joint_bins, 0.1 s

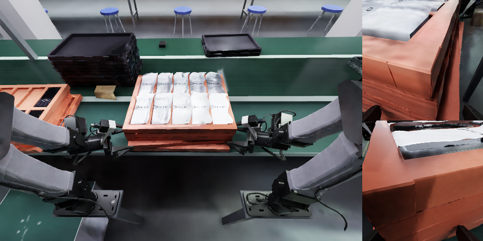R joints -14 94 21 1 -74 -72, 239 -197 50, 32 91 -25, 94 -33 2, 80. L joints 16 87 17 1 75 71, 221 209 56, 35 -90 -25, -94 -35 -4, 89. Camera -84 -8 561, 61 1 -79, 1 -100 -1

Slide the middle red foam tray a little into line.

130 128 127 126 124 127 223 127 127 129 121 133 132 248
